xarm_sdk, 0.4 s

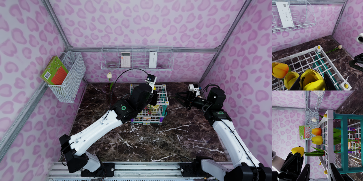R 323 -171 340, 49 86 -13, -1 -14 -99, 29. L 326 -32 388, 78 -51 -36, -51 -85 10, 29. Camera -81 59 886, 63 1 -77, 0 -100 -1
right.set_servo_cartesian([322.5, -170.8, 339.9, -97.3, -3.5, -29.3])
right.set_gripper_position(267)
left.set_servo_cartesian([326.3, -31.8, 388.4, 163.9, -68.0, -15.8])
left.set_gripper_position(267)

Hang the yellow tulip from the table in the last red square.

right.set_servo_cartesian([322.5, -170.8, 340.1, -97.3, -3.6, -29.4])
right.set_gripper_position(271)
left.set_servo_cartesian([325.2, -29.5, 380.2, 162.3, -68.8, -15.1])
left.set_gripper_position(214)
